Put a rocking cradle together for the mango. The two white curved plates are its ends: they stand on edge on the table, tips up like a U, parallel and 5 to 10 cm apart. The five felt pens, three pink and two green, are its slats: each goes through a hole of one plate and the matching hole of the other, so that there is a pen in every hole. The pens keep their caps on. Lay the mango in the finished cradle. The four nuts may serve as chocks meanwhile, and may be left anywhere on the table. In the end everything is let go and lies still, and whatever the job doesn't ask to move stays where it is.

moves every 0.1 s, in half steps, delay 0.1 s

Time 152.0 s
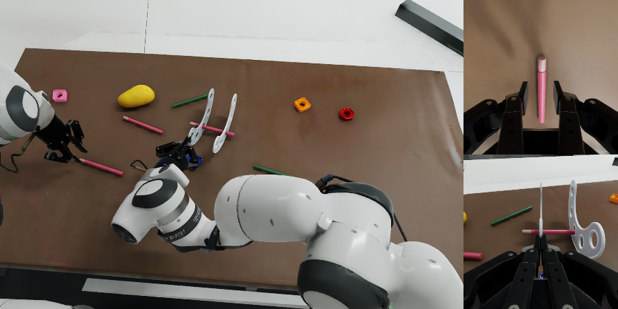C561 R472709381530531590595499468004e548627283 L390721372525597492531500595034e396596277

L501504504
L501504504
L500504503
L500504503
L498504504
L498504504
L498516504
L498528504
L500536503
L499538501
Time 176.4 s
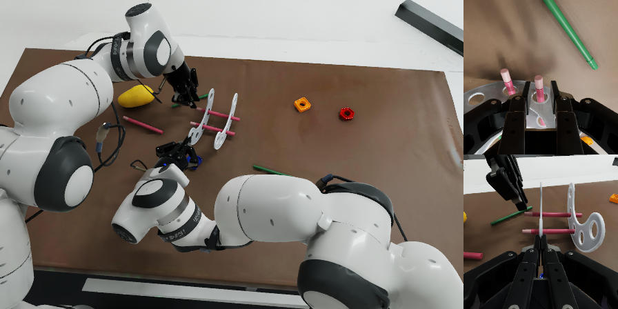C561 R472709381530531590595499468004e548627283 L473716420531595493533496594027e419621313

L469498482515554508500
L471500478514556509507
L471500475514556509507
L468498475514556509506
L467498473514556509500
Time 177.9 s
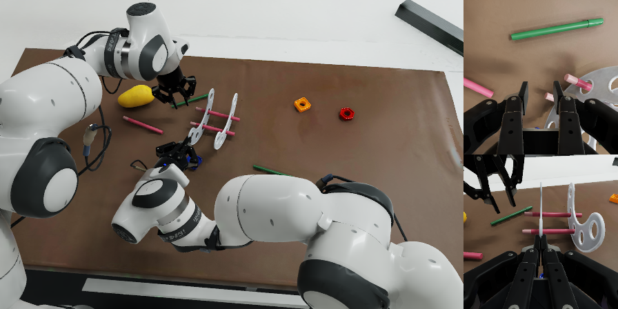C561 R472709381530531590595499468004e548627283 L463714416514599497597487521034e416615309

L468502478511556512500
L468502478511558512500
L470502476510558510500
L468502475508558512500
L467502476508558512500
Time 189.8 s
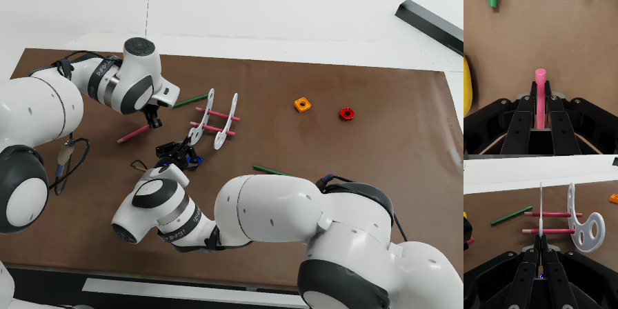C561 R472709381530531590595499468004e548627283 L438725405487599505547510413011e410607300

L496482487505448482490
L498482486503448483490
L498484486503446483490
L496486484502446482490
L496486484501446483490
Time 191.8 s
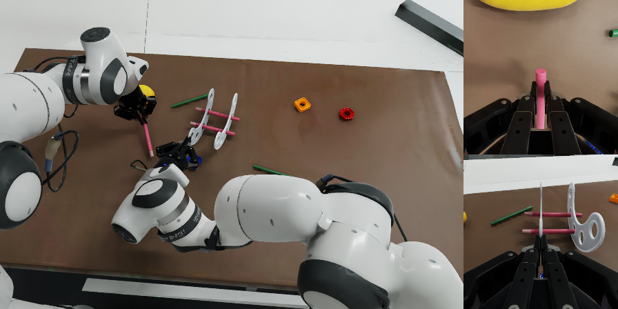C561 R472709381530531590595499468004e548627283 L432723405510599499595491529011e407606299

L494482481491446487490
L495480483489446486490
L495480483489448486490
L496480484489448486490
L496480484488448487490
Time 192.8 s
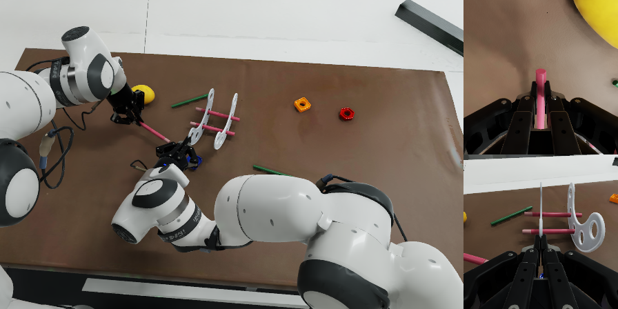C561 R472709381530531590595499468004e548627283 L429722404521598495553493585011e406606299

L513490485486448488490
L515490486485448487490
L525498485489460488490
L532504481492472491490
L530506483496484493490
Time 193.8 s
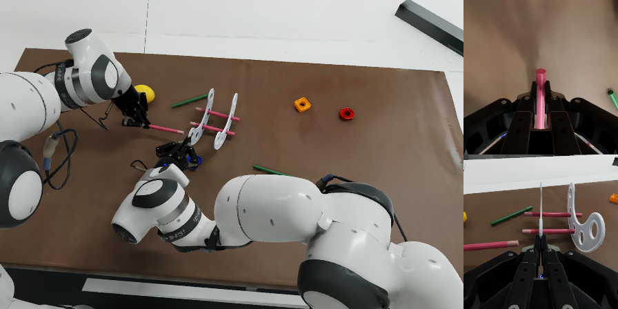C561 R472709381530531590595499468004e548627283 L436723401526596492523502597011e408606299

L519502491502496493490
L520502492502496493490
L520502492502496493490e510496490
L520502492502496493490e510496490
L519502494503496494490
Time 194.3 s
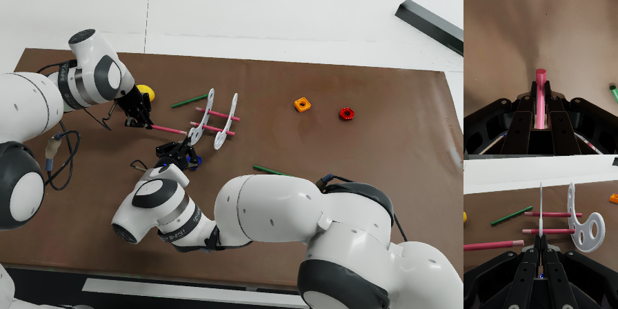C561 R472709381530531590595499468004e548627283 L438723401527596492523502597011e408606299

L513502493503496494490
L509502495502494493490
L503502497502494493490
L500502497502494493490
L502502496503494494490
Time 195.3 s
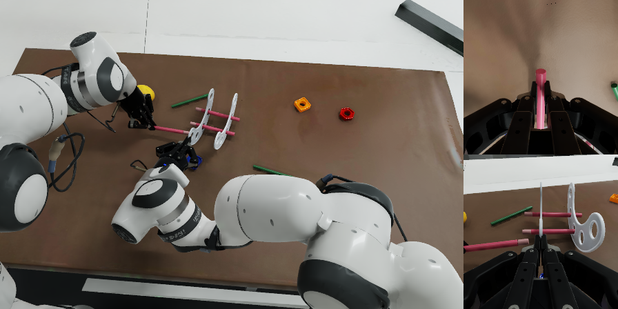C561 R472709381530531590595499468004e548627283 L440723400529596493520501598011e410606299

L500494497
L500494497
L499494496
L499494496
L499494496
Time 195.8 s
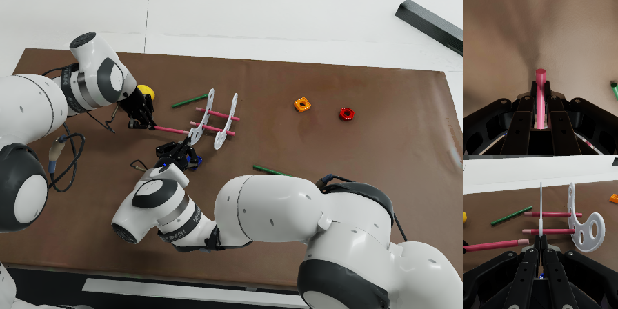C561 R472709381530531590595499468004e548627283 L440723401529595493521501598011e410606299

L502496496
L504498496
L506500497
L506502500
L506502500
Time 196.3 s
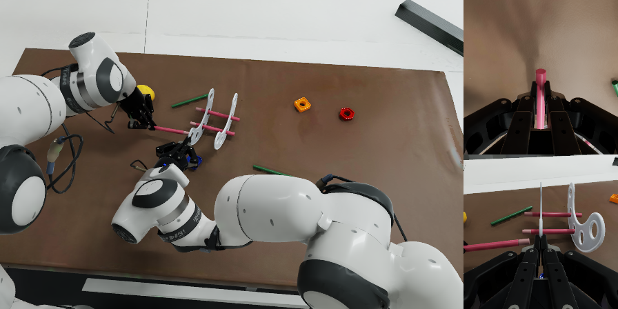C561 R472709381530531590595499468004e548627283 L441723400529595493521500598011e410606298

L504502502
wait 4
L503500500
L506500500500502500490
L506500500
L507500499
L507500499
L506500500
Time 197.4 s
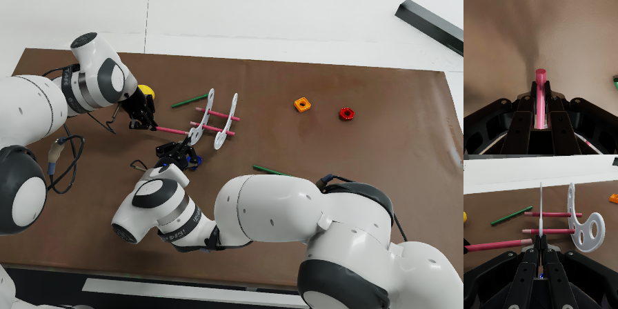C561 R472709381530531590595499468004e548627283 L442723399529595493522500598011e410606298

L506500500
L507500502
L508500500
L508500500
L508500500
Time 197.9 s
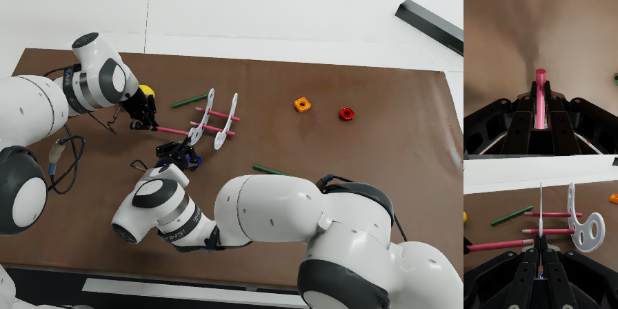C561 R472709381530531590595499468004e548627283 L443723399529595493523500597011e410606298

L508500500
L507500502
L507500502
L507500502
L507500502
L507500502
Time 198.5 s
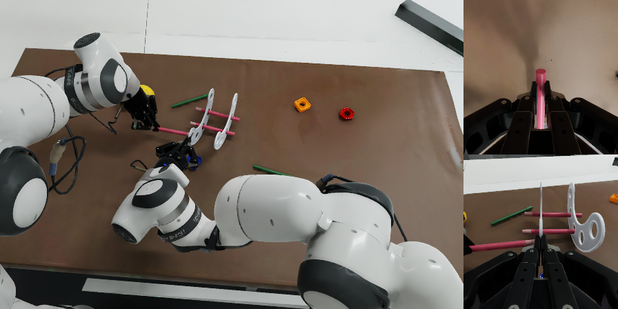C561 R472709381530531590595499468004e548627283 L443723399529595493523500597011e410606298

L507500502
L506500500
hold
L501500501
L501500501
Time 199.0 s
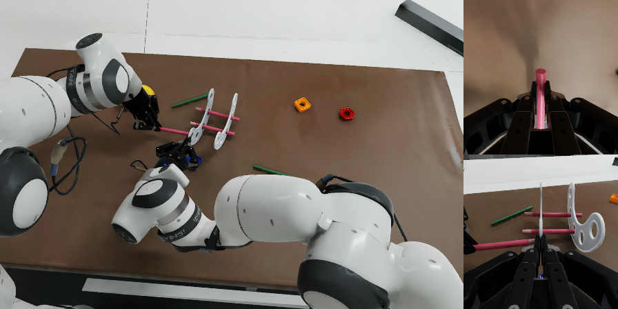C561 R472709381530531590595499468004e548627283 L445722399529595493523500597011e411606297

hold
L503500500
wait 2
L504500499
L506500500
L506500500
L507500499
L506500497
L507500499
L509500497
L509500497
L509500497
L509500497
L509500497
L509500497
L509500497
L507500499
R497500497 L506500497
R497500497 L504500499
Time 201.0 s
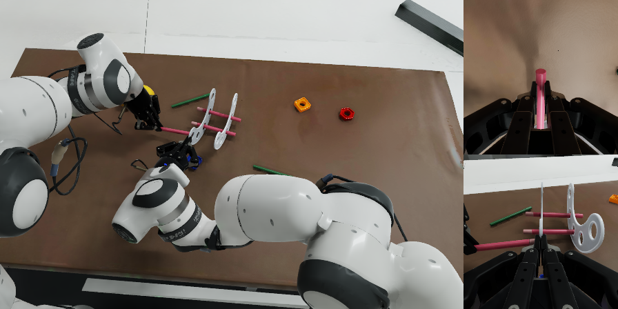C561 R472709381531531590595499468004e548627283 L446722399529595493522500598011e411606297

R497500497
R497500497
R497500497
R496500498
R496500498
R496500498 L496500501
R496500498 L492502500
R496500498 L493502501
R496500498 L493502501
R496500498 L494500500
L494500500
L496500501
L497500500
hold
L500500500
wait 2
L503500500
hold
L504500499
L504500499
L506500500
L507500499
L507500499
L507500499
L507500499
L507500499
L507500499
L507500499
L507500499
L507500499
L507500499
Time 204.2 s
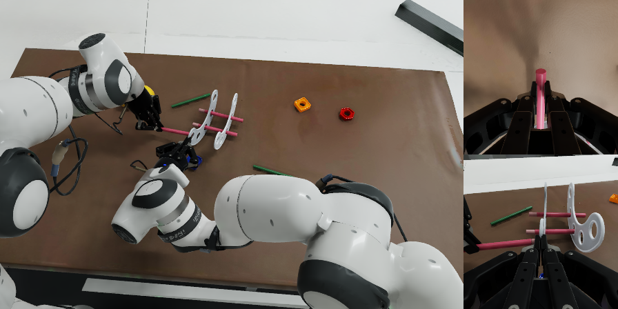C561 R472709381530531590595499468004e548627283 L446722399529595493523500597011e411606297

L507500499
L507500499
L507500499
L507500499
L507500499
L507500499
L504500499
L500500500
L496500501
L489500502
L484500504
L479502506
L473502506
R503500503 L469502507
R506500503 L466502507
R508500503 L462502509
R511500503 L460502510
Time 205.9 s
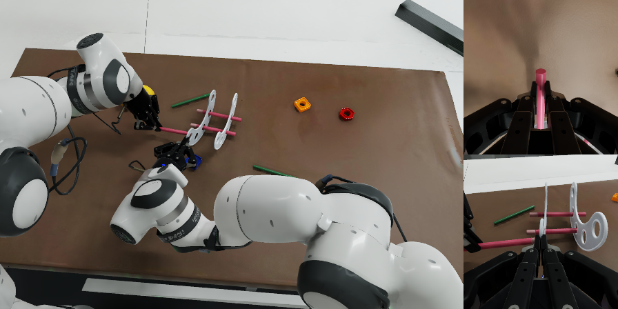C561 R470709381529531590595500469004e548627283 L445722399529595493522500598011e411606297

R511502503 L456502511
R514500503 L451502513
R514500503 L449502513
R514500503 L446502512
R514500503 L446502512
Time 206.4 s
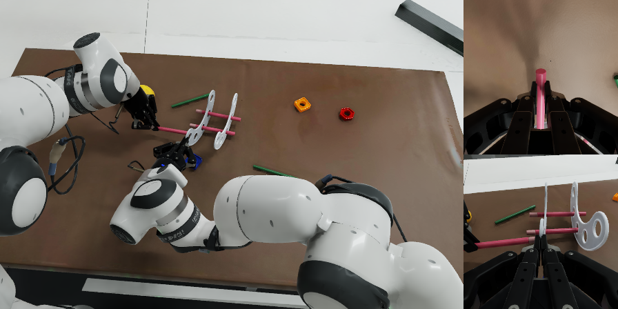C561 R470709381529532590595500470004e548627283 L443723400529595493521500598011e410606298

R513502505 L446502512
R510502502 L447502514
R506504500 L447502514
R504504499 L447502514
R503502497 L449502515
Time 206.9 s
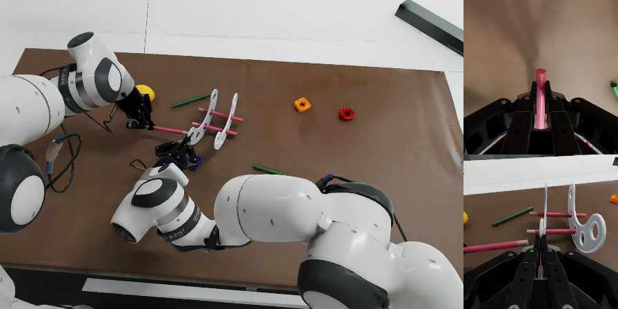C561 R472708381530531590595500468004e548627283 L439723400529595493521500598011e409606298

L449502515
L447502517
L447502517
L447502517
L447504517
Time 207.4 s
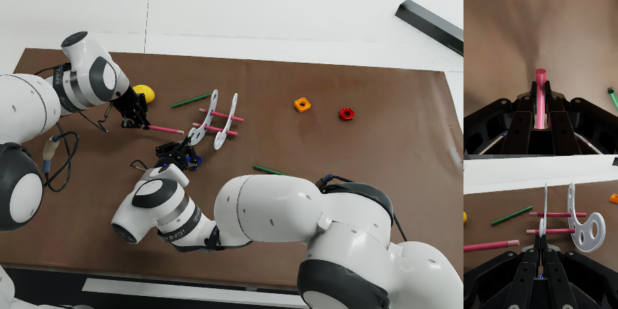C561 R472709381530531590595499468004e548627283 L435723401529595494521500598011e408606298

L448504518
L448504518
L447504520
L447506520
L447506520
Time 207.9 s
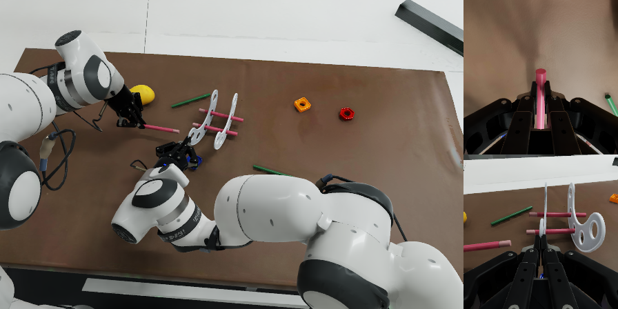C561 R472709381530531590595499468004e548627283 L432722401529595494521500598011e407606298

L447508520
L453508520
L453508520
L453510520
L453510520
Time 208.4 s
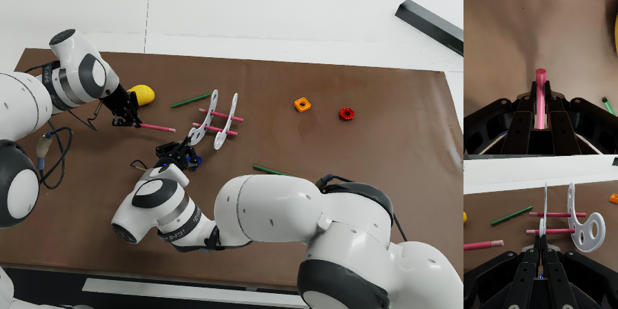C561 R472709381530531590595499468004e548627283 L429722402529595494521500598011e406606298

L454510518
L457510518
L460510519
L461510517
L464510517
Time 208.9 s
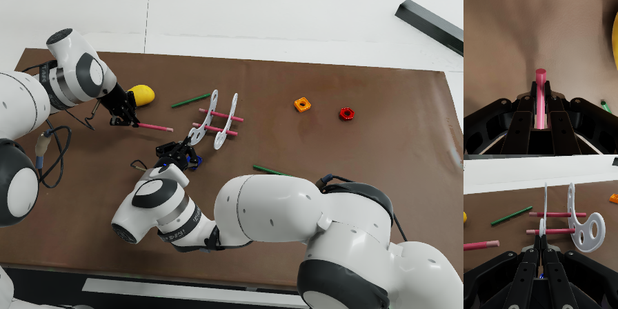C561 R472709381530531590595499468004e548627283 L427722402529595494521500598011e406606299

L464510517
L464510517
L468510516
L480508511
L493504507
hold
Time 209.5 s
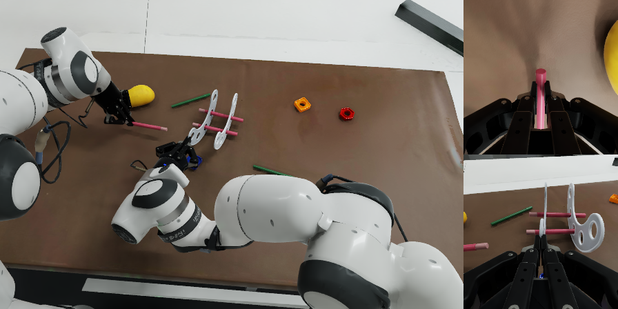C561 R472709381530531590595499468004e548627283 L422723404529595493522500597011e405607301

L506496497
L504496496
L504496496
L504498496
L504498496
L504498496
L502498496
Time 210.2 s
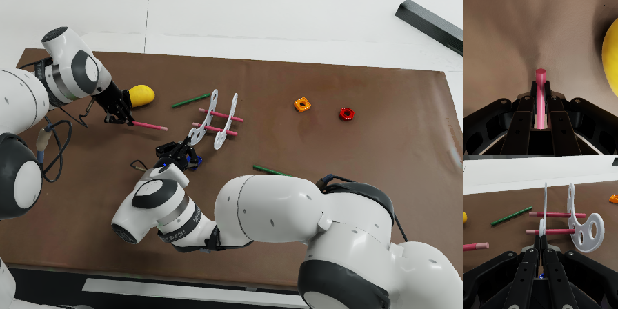C561 R472709381530531590595499468004e548627283 L422724405529595493523500597011e405608302

L502498496
L499498496
L499498496
L507496490503496503490
L517496484503494506490
L525496482503494506490
L529496481503496506490
L527496482501496504490
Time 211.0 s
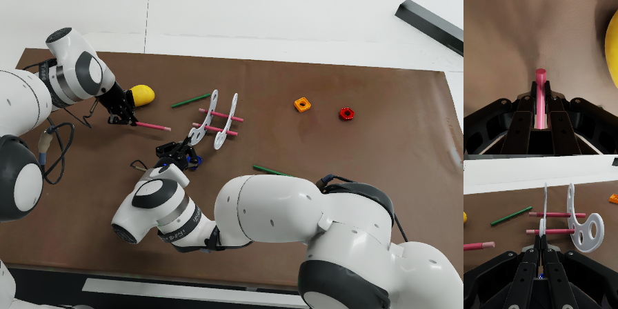C561 R472709381530531590595499468004e548627283 L426723404529596493522500598011e406607301

L523498484501496504490
L522498485
L523498487
L526498487
L527498485
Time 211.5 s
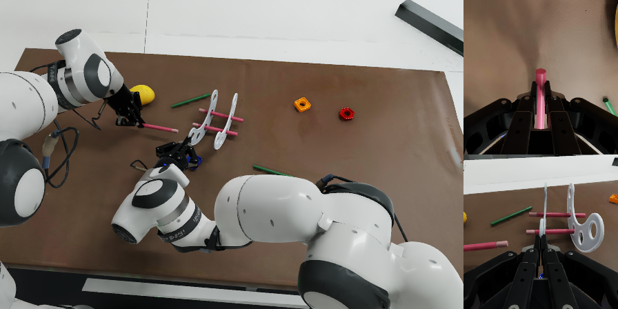C561 R472709381530531590595499468004e548627283 L432723402528596493522501598011e408607300

L523498487
L516498488
L510498490
L507498490
L506498492
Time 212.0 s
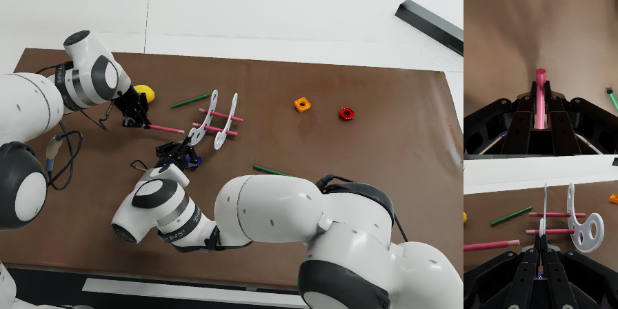C561 R472709381530531590595499468004e548627283 L436723401528596493522501598011e409606299

L507498490
L509498492
L509498492
L509498492
L509498492501500504490
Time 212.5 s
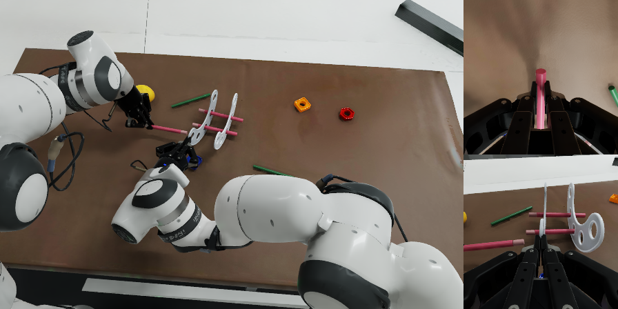C561 R472709381530531590595499468004e548627283 L439723401528596493522501598011e410606299

L507498490
L507498490
L509498492
L507498493
L504498493
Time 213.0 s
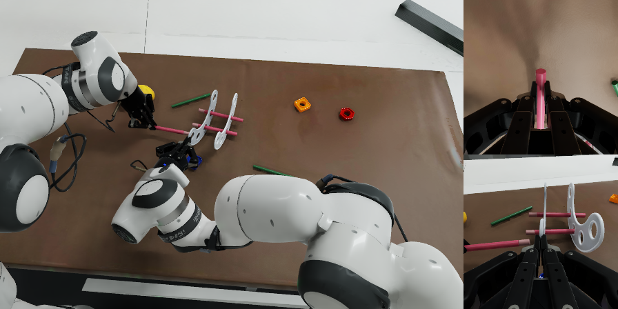C561 R472709381530531590595499468004e548627283 L441723400528596493523501597011e410606299

L503498494
L500498494
L500498494
L499498496
L499498496
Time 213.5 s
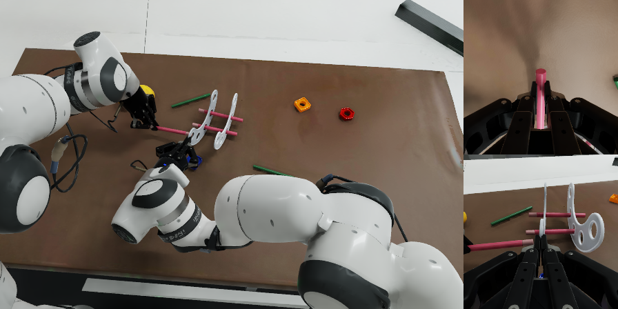C561 R472709381530531590595499468004e548627283 L442723400528596492523501597011e411606299

L497498497
L496498496
L496498496
L496498493
L496498496
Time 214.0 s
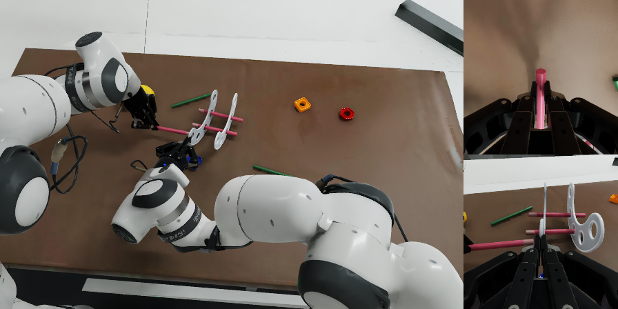C561 R472709381530531590595499468004e548627283 L443723400527596493522501598011e411606298

L497500497
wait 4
L501500501
L501500499
L504500499
L506500497
L507498499
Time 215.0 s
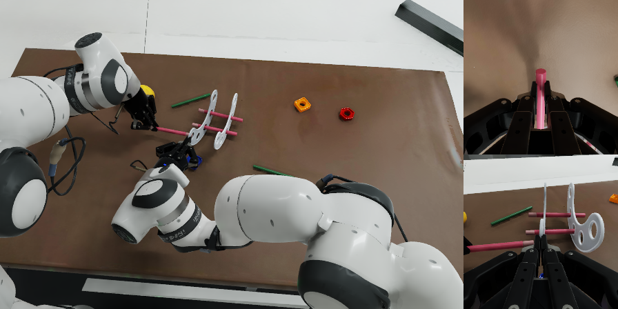C561 R472709381530531590595499468004e548627283 L442723399527596494522501598011e410605297

L507498499
L507498499
L506498497
L507498499
L507498499
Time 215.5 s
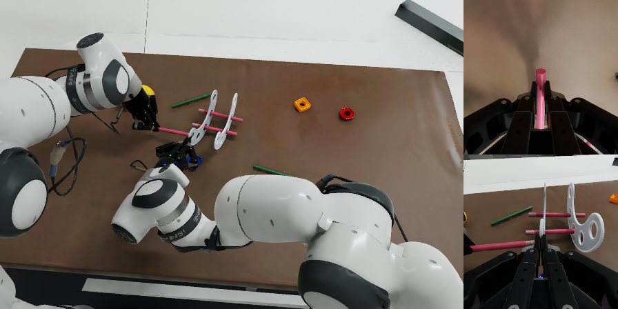C561 R472709381530531590595499468004e548627283 L444723399527596493522501598011e411605297

L507498499
L507498499
L507498499
L506498497
L504498499
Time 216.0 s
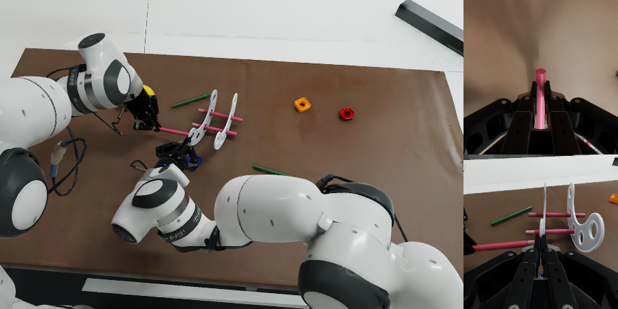C561 R472709381530531590595499468004e548627283 L444722399527596493522501598011e411605297

L504498499
L504498499
L506498497
L506498497
L504498499
L504500499
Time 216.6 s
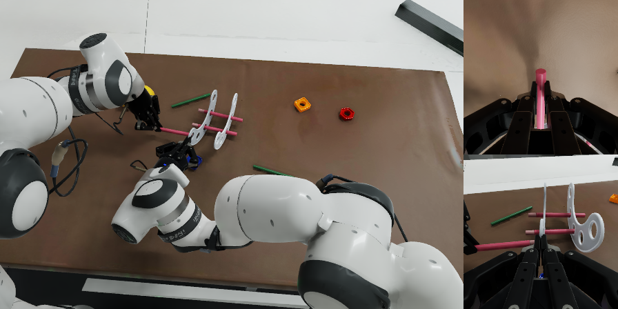C561 R472709381530531590595499468004e548627283 L446722399527596493522501598011e411605297

hold
hold
L501500499
L501500499
L504500499
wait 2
L501500499
L501500499
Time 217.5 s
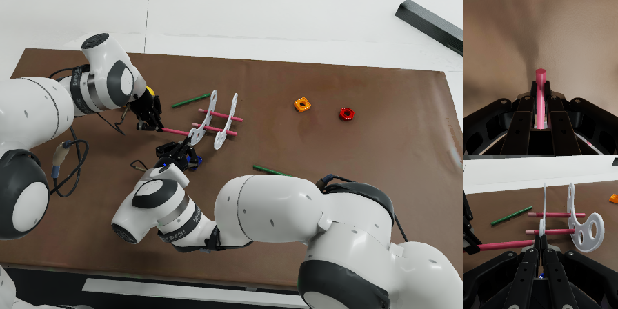C561 R472709381530531590595499468004e548627283 L447722398527596494522501598011e411605297

L501500499
L504500499
L504500499
L504500499
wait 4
L504498499
L511498498500498497490
L516498496
